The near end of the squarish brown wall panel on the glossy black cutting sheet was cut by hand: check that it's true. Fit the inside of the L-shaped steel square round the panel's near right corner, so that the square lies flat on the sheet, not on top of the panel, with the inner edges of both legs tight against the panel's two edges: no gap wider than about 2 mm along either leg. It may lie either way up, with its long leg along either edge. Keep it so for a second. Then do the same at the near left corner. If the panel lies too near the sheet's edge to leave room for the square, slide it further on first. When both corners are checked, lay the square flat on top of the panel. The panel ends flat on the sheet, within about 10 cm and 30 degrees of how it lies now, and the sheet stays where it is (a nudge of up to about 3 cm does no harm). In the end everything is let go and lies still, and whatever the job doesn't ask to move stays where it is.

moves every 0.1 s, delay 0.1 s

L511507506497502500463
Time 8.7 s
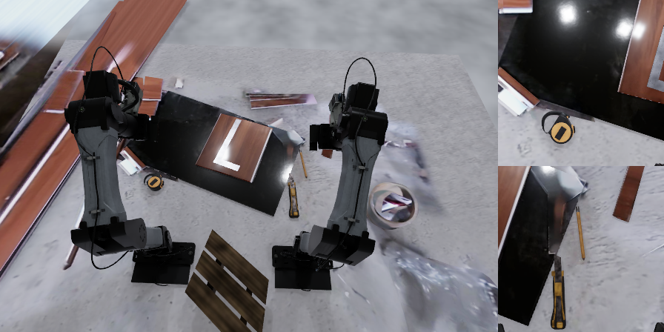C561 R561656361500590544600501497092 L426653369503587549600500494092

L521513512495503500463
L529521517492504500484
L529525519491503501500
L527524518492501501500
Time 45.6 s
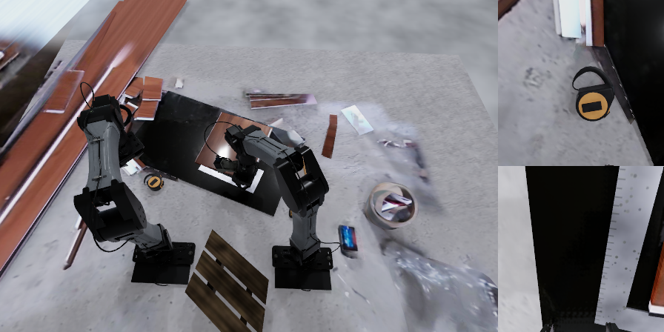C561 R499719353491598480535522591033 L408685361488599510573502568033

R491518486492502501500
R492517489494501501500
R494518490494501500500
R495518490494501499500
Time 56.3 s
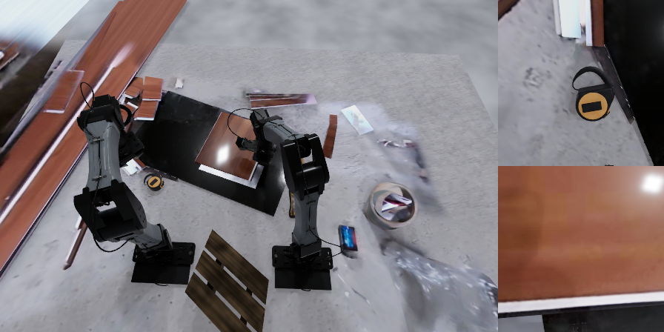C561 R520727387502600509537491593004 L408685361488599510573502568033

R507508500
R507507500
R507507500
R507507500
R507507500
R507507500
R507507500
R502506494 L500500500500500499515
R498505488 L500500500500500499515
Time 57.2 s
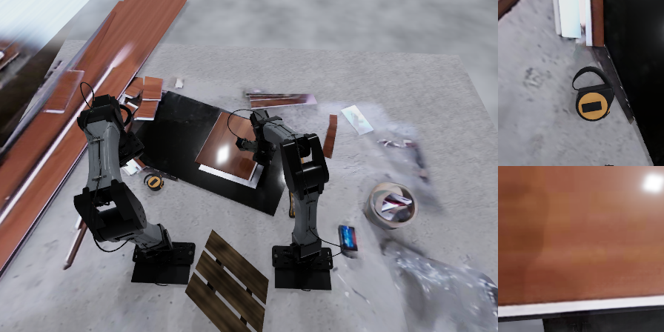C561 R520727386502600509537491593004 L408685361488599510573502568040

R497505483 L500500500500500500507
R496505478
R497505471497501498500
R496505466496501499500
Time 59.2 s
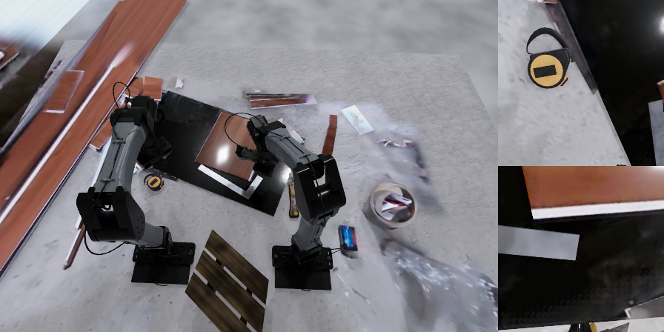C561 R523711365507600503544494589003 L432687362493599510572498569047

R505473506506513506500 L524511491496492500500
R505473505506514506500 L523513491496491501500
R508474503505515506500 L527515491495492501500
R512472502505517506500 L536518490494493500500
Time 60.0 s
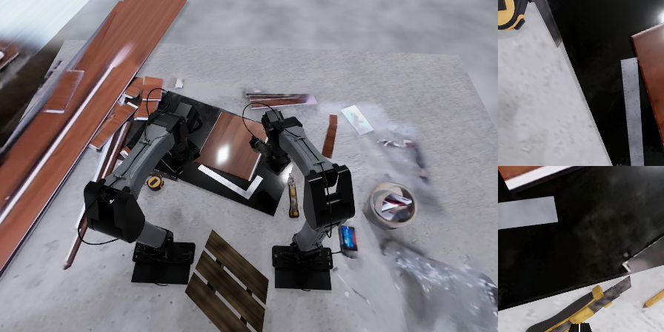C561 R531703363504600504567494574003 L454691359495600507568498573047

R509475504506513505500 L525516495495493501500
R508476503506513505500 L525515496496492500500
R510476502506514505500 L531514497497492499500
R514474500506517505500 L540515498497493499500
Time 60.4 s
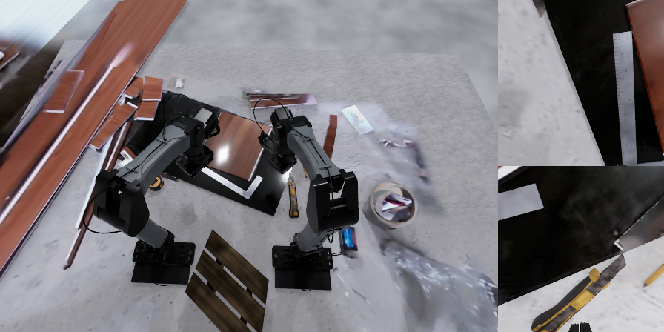C561 R536700362503600504576495565003 L464695357494600504565501576047

R509477502506513505500 L529511499498493499500
R509477502506514505500 L530510501499493498500
R511477501505515505500 L533511501499493498500
R515475500506517505500 L541514500498493498500
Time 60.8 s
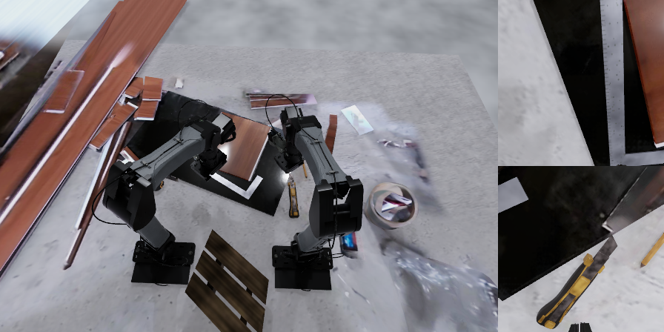C561 R540697361502600505585496553003 L475699356496600503563501578047

R510477502507513504500 L529512499497494499500
R510478502507513504500 L529513499498493499500
R512478500506514504500 L533514500499493498500
R516476499506517504500 L541518499498494498500
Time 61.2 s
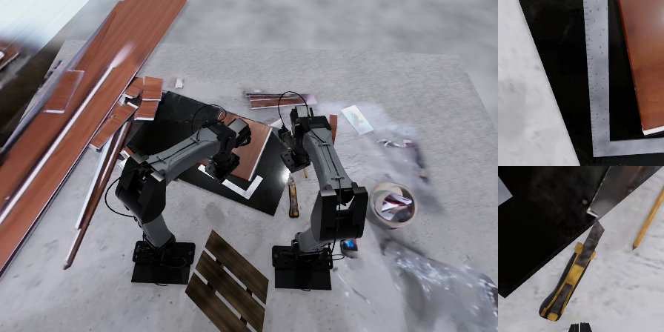C561 R545694360501600507591497541003 L486702356497600502560500580047

R511478501506513503500 L528515498497494499500
R513477501507515503500 L523518499498494500500
R516477499507517504500 L521520500498494499500
R517477499507517503500 L519519500498496499500
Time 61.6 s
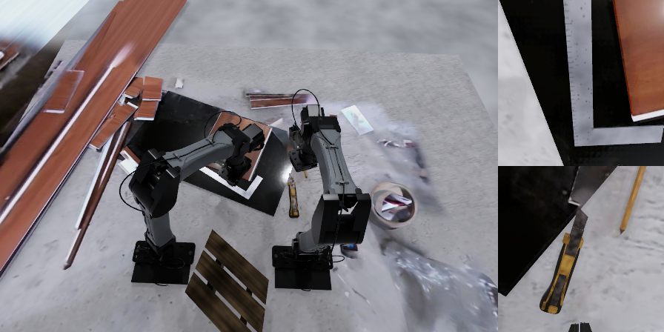C561 R551691358500600508596497527003 L495707355499600500557500582047

R515477500508516503500 L511514499498496501500
R513479500507514503500 L505507499499497501500
R512480499506513503500 L503505500
R510481500506511503500 L503504501
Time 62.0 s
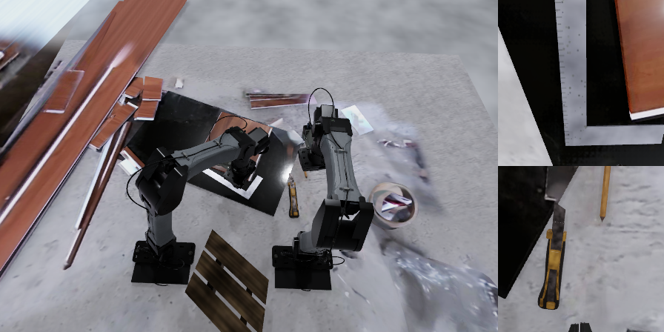C561 R556688357501600510599498512003 L497710355499600499555501583047

R508482501506510502500 L502504501
R507482501507509502500 L502504501
R507482501506508502500 L502504501
R507482501506508501500 L502504501
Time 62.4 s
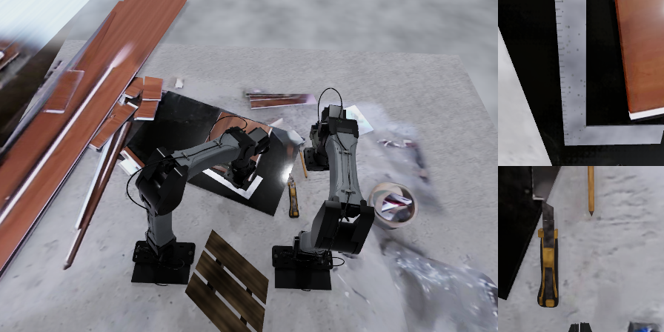C561 R559687356500599511600499504003 L497710355499600499555501583047

R506483501506508501500 L502504501
R504484502506506501500 L502504501
R502485502506504501500 L501503501
R501486502505503501500
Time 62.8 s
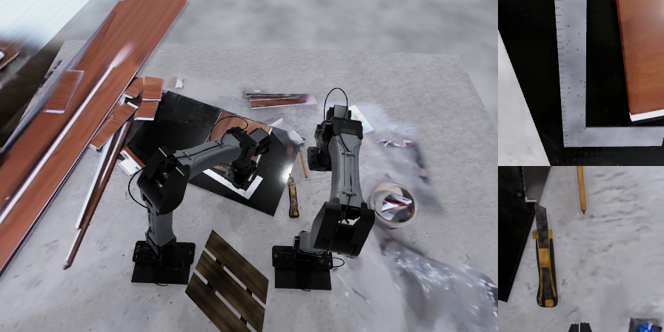C561 R561686355501599512600499499003 L497711355499600498555502584047

R500486502505502501500
R500486503505502501500
R500486503505502501500
R500486503505502501500
R500486503505502501500
R499486503505502501500
R499486503505502501500
R500489502504502500500
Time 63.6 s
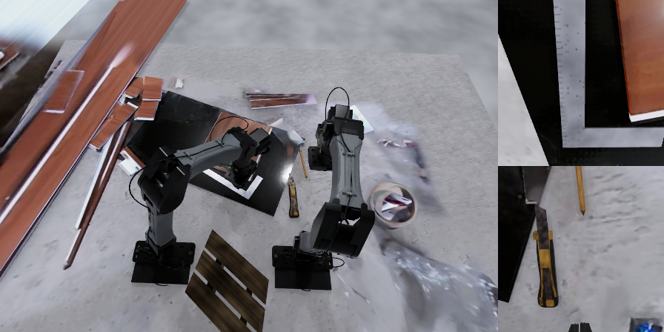C561 R561685356500599514600500498003 L497711355499600499555502584047

R500491501503501500500
R500492501503501500500
R500492501503501500500
R500492501503501500500
R500492501503501500500
R500492501503501500500
R500492501503501500500
R500495501
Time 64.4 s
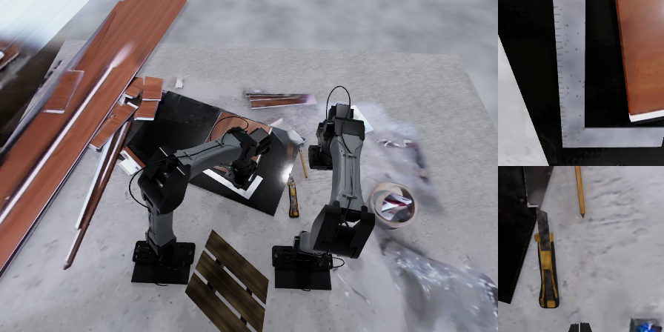C561 R561683356501599516600500497003 L497711355499600499555502584047

hold
hold
hold
L489508505
L477516511
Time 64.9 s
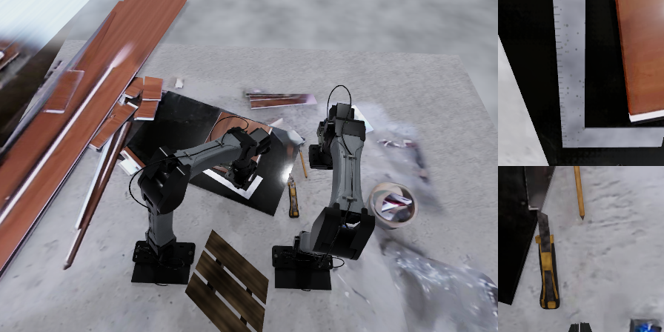C561 R561683356501599516600500497003 L498711356500600500555500584047

L474517507
L470522503497501503500
L478523501498502501500
L479524499498502502500
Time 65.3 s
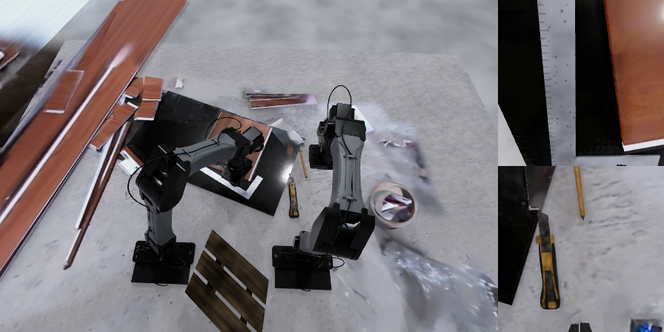C561 R561683356501599517600500497003 L493717360501600501554499584047

L482517496497502502500
L485516494497502502500
L487518493497501502500
L487519491497501503500
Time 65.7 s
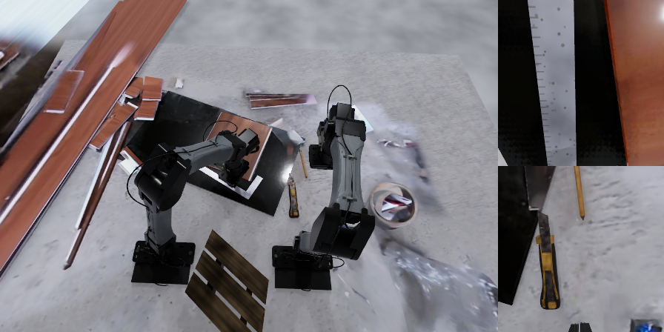C561 R561683356501599517600500497003 L492721360502600501555498584047

L487516491496501503500
L487515492496501503500
L488515493497501502500
L488515493497500502500
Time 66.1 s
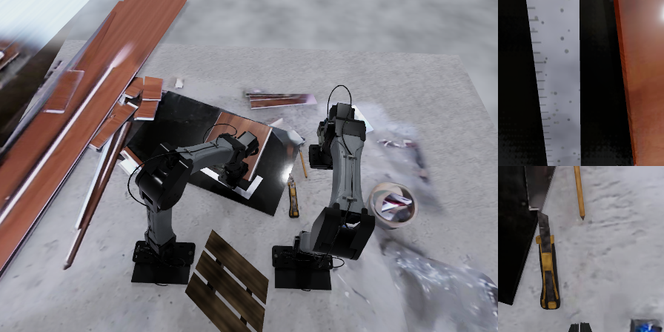C561 R561683356501599517600500497003 L491724360502600501555498584047

L488516493496500503500
L489516493496500503500
L488514493497500503500
L488511492497500502500
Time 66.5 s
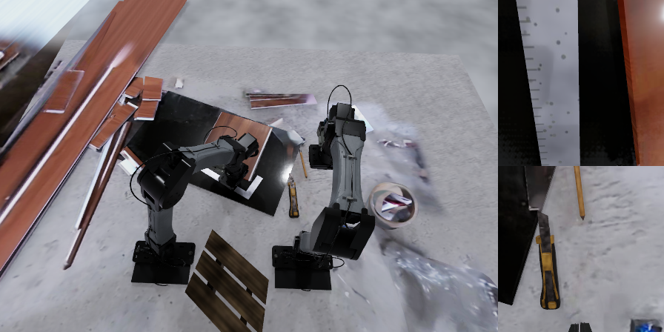C561 R561683356501599517600500497003 L491726360501600501555499584047

L488508493497500502500
L489507493497500502500
L489506494497500502500
L489506493497500502500
L489506494497500502500
L489506494497500502500
L489506494497500502500
L489506494497500502500
L489506494497500502500
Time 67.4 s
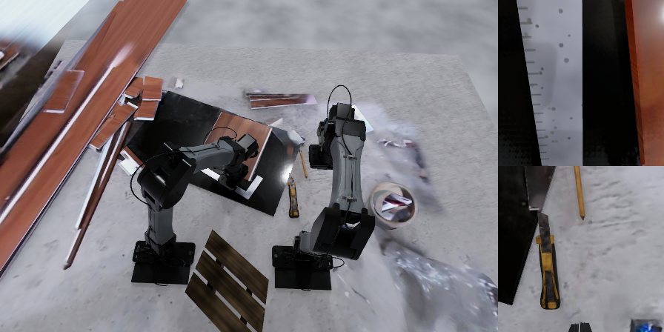C561 R561683356501599517600500497003 L491727360501600501555499584047

L491506494497500502500
L491506494498500502500
L491506494498500503500
L491506494498500503500
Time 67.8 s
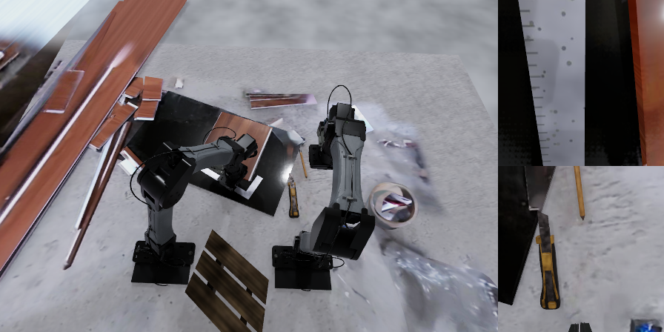C561 R561683356501599517600500497003 L491727360502600500555499584047

L491506495498500503460
L492506495498500503460
L493505497499500502474
L493505496499500502478
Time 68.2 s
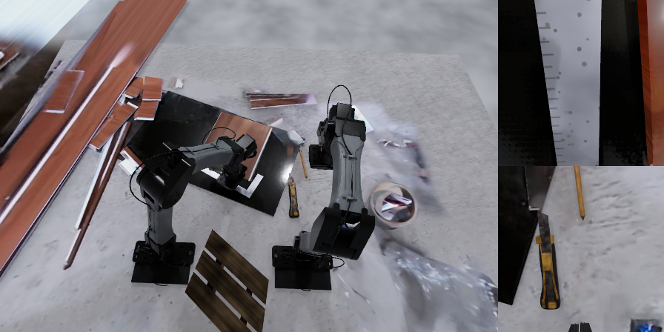C561 R561683356501599517600500497003 L490727359501600499555500584023

L493488496499500503478
L493471496499500503478
L483459508500509501490
L479450525504517498490
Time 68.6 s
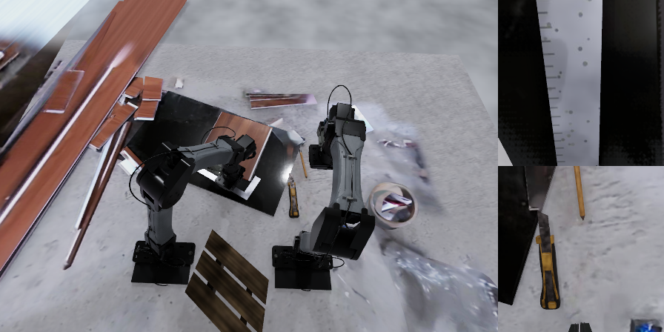C561 R561683356501599517600500497003 L485724356495600492556509583023

L474452539507529494490
L472458542507539493490
L468467539506547495490
L467472538506551496490
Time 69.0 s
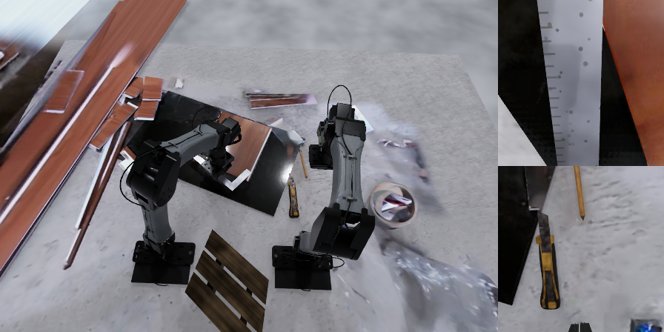C561 R561683356501599517600500497003 L474715367497600493576507565023

L466476539506552496490
L464479539505553497490
L463484539504553498490
L463489538503554499490
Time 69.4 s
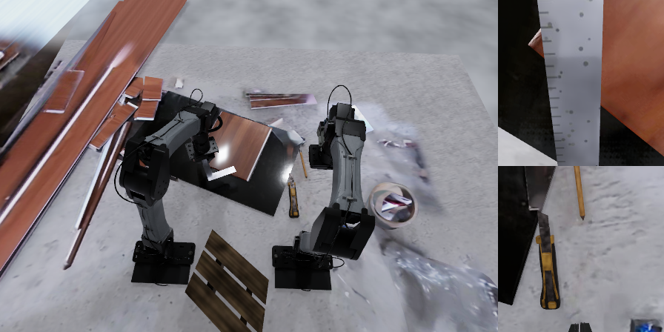C561 R561683356501599517600500497003 L460710378500600496597501525023

L463493537503554499490
L463495537503553499490
L468500533503544499490
L475506528503536499490
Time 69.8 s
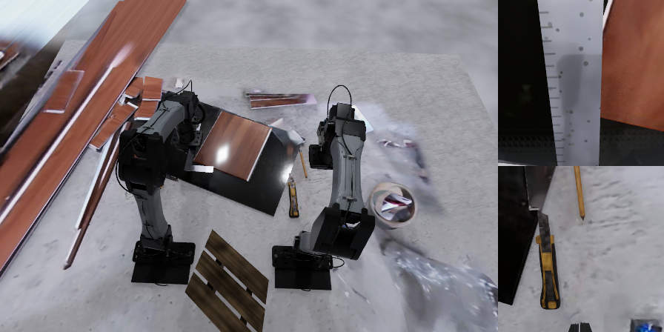C561 R561683356501599517600500497003 L447712388500600495598499479023

L487503519503524499490
L497497515504515499490
L502491513505508499490
L503489513506504499490
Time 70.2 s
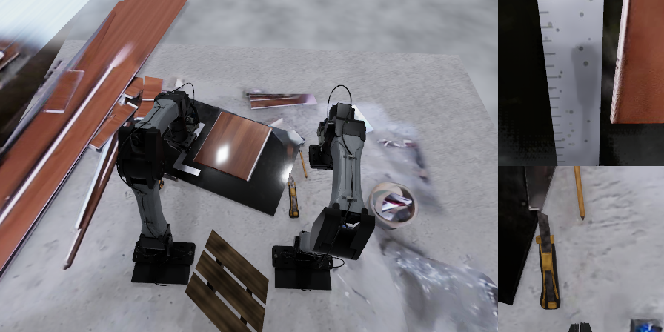C561 R561683356501599517600500497003 L443715389499600492592498461023

L503490513506503499490
L503490512505502499490
L503490511505501499490
L503490511505501499490
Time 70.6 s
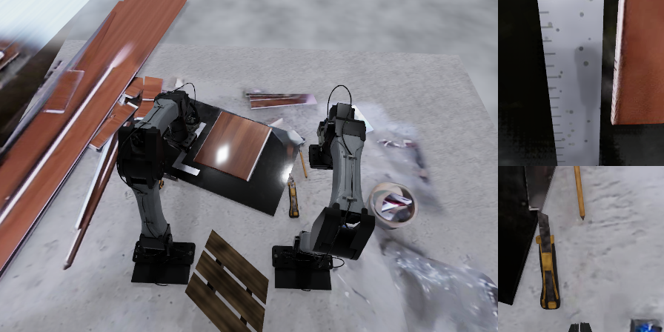C561 R561683356501599517600500497003 L443715390499600493591498459023

L503490511505500499490
L503490511505500499490
L503490511505500499490
L503490511505500499490
L503490511505500499490
L503491510504500499490
L502493507503500500490
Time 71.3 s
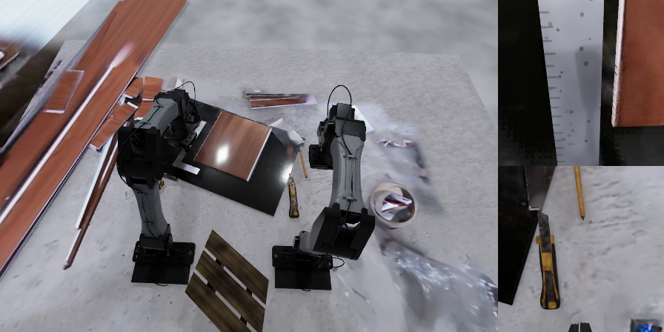C561 R561683356501599517600500497003 L443714392499600496591499459023

L502496503
L502498501
L502498501
L502498501
L502498501
L502498501
L501498501
L501498501
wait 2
L503509508500501500490
L506518514
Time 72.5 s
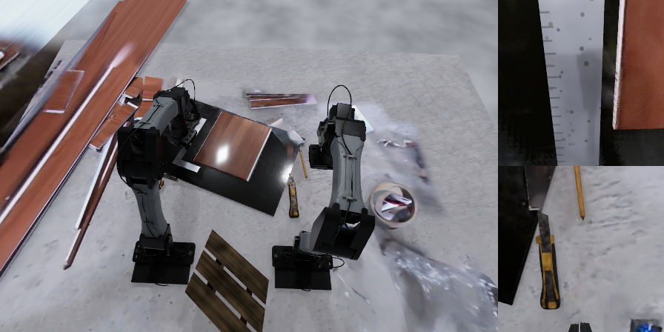C561 R561683356501599517600500497003 L443713393500600498591499459023

L506519513500502500490
L506524506497502500490
L506523504498502500490
L506523504
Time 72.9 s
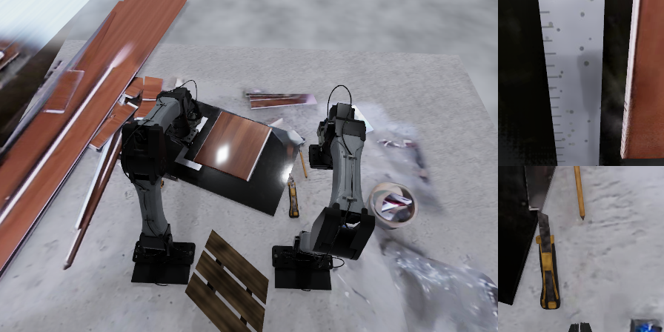C561 R561683356501599517600500497003 L444719398500600499591500459023

L505518500
L504518495497502500490
L503519494497502500490
L503521492496502500490
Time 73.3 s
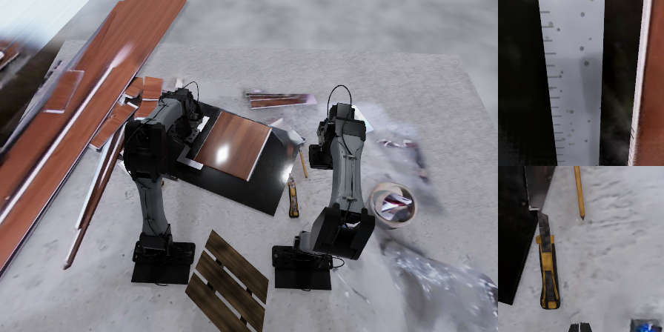C561 R561683356501599517600500497003 L445721401500600503591501459023

L502523487494501500490
L502524486493501501490
L502523486494501501490
L502523487494501501490
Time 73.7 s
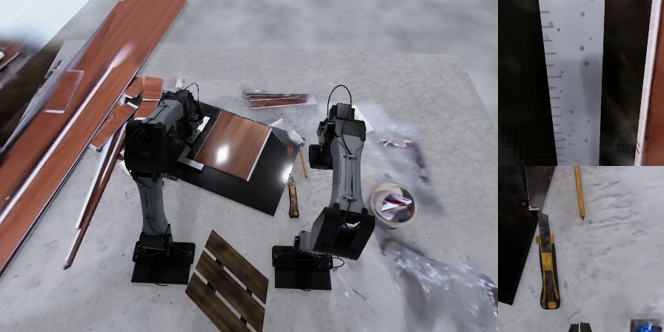C561 R561683356501599517600500497003 L445724401500600503591501459023

L502520486494502500490
L502518487494502500490
L502516487494502500490
L502515487494501501490
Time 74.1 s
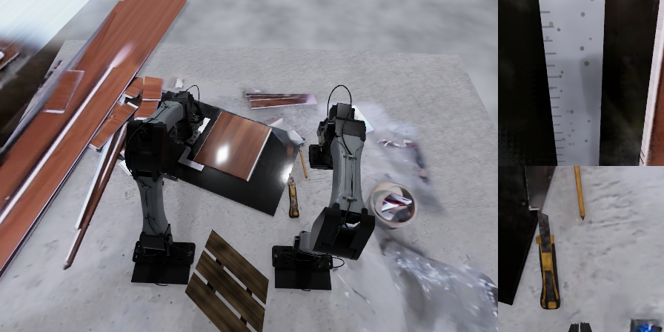C561 R561683356501599517600500497003 L445725401500600502591501459023

L502515488495501501490
L502514488495501501490
L502514487495502500490
L502514487495502500490
L502514487494501500490
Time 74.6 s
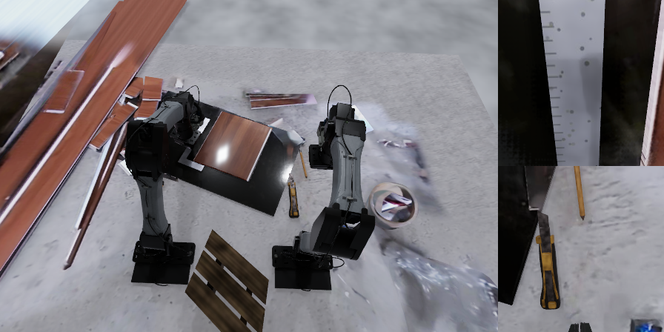C561 R561683356501599517600500497003 L445725401500600502591501459023

L502513487495501500490
L502513488495501501490
L501513487495501501490
L501513487495501501490
L502513487495502500490
L502513487495502500490
L502513488495501500490
L502512488495501500490
L502512488495501501490
L501512488495501501490
L502512488495501501490
L502512488495502500490
L502512488495502500490
L502512488495501500490
L502512488495501500490
L502512488495501501490
L501515488495501501490
L501518488495501501490
L502518488495502500490
L502517486494502500490
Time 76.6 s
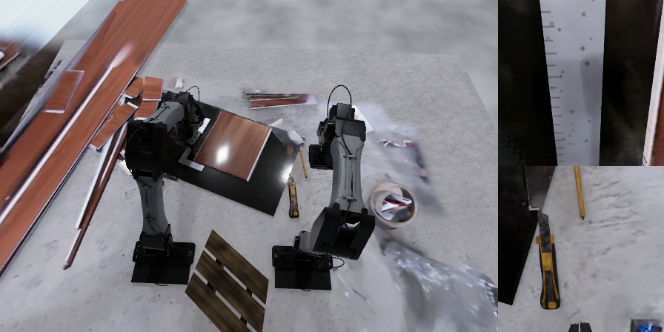C561 R561683356501599517600500497003 L445726402500600503591501459022

L502516486494501500490
L501515486494501501490
L501516486494501501490
L501515486494501501490
L502515486494501500490
L502515486494502500490
L502515486494502500490
L501515486494501501490
L501515486494501501490
L501515486494501501490
L502515486494501500490
L502515486494501500490
L501515486494501500490
L501515487494501500490
L501515487494501500490
L501515487494501500490
L501515487494501500490
L501515487494501500490
L501514487494501500490
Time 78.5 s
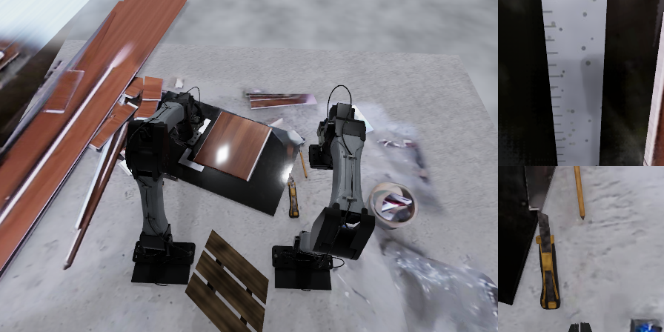C561 R561683356501599517600500497003 L445727401500600502591501458022

L501512489495501500490
L501512490495501500490
L503510494495501500490
L505508499495501500490
L507506504496501500490
L508505507497501500490
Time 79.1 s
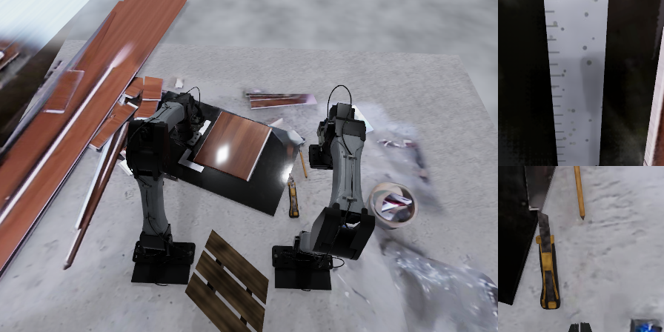C561 R561683356501599517600500497003 L445727401500600499591500459023

L509503509
L509503508
L510503510
L510501512
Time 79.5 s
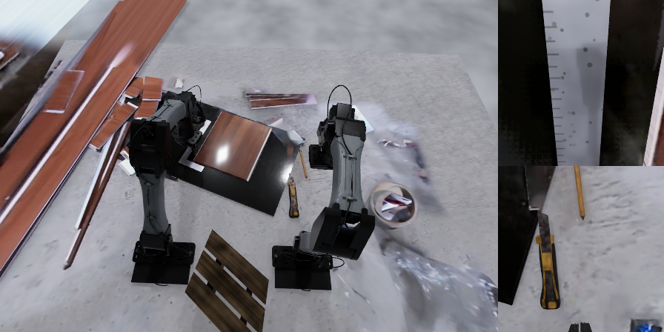C561 R561683356501599517600500497003 L445727401498600496591500458023

L511500514
L512500514
L511500512502501498490
L510500510502501498490
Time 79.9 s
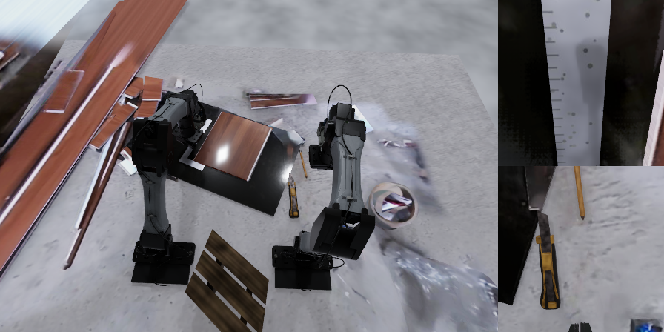C561 R561683356501599517600500497003 L446727403497600495591500458023

L510500510503501498490
L509500509503500498490
L509500509503500498490
L509500509502500498490
L509500509502500498490
L509500509503500498490
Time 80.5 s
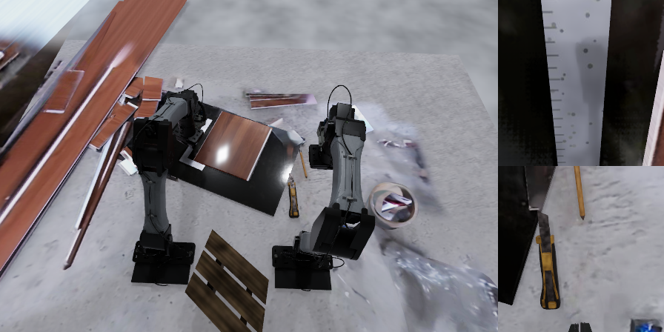C561 R561683356501599517600500497003 L446727403497600495591500458023

L509500509503500498490
L509500509503501497490
L509498509503500497514
L509497508503500498511
L509478509503500497509
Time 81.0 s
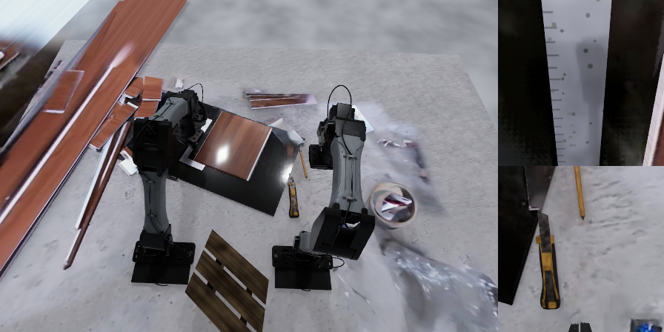C561 R561683356501599517600500497003 L446727403497600496591501458033

L510458506502500497500
L495460505506499503500
L479471504512497509500
L465483495512496515500
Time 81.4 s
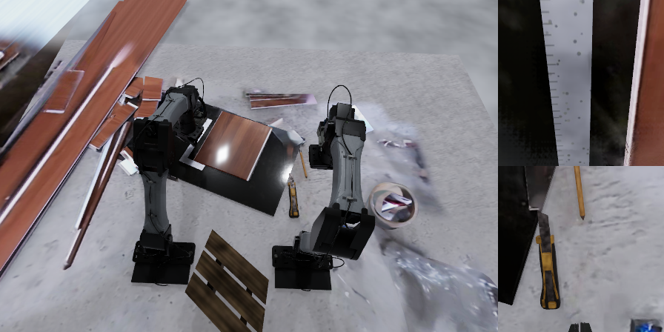C561 R561683356501599517600500497003 L446722403495600496590502457033

L459485491512495517500
L466484495510495514500
L469489496508495512500
L473493499508495510500
